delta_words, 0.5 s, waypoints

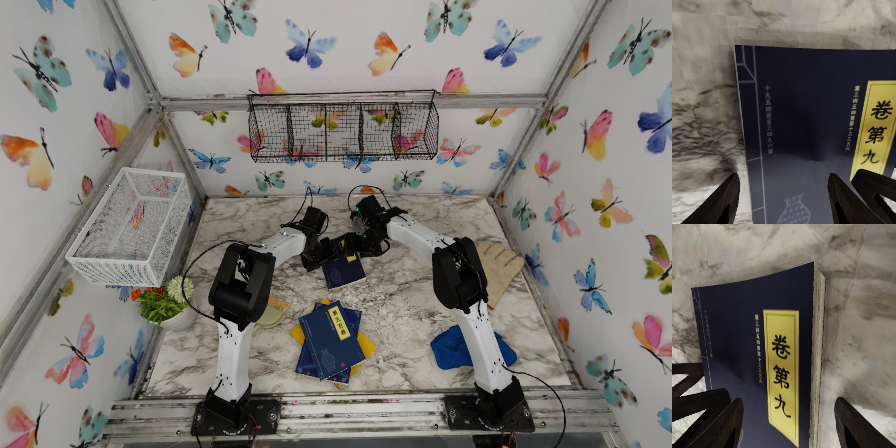R 54 845 578, -43 89 13, 89 39 24, 65. L -33 849 553, 33 91 26, 89 -39 25, 64. Camera 878, 0 77 64, 100 0 0

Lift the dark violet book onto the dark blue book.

R left 3 down 6 near 2 tipright 1 close 1 L left 1 down 2 away 1 tipaway 0 open 1
